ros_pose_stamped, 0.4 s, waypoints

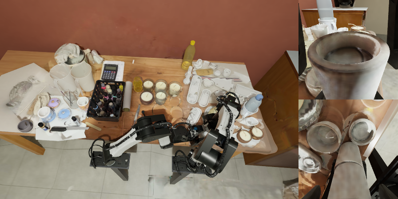R 166 -302 108, -3 7 -100, -95 -32 1, 79. L 165 -296 53, 24 -97 -11, -97 -24 1, 50. Camera -191 6 968, 52 2 -85, 6 -100 1
right_pose: {position: {x: 0.1665, y: -0.3023, z: 0.1080}, orientation: {x: -0.812, y: 0.582, z: 0.034, w: 0.020}}
right_gripper: {position: 0.0788}
left_pose: {position: {x: 0.1645, y: -0.2961, z: 0.0530}, orientation: {x: 0.589, y: -0.458, z: 0.522, w: 0.414}}
left_gripper: {position: 0.0501}

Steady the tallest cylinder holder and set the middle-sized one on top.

right_pose: {position: {x: 0.1671, y: -0.3061, z: 0.1508}, orientation: {x: -0.818, y: 0.573, z: 0.034, w: 0.019}}
right_gripper: {position: 0.0795}
left_pose: {position: {x: 0.1646, y: -0.2960, z: 0.0530}, orientation: {x: 0.589, y: -0.458, z: 0.522, w: 0.414}}
left_gripper: {position: 0.0471}
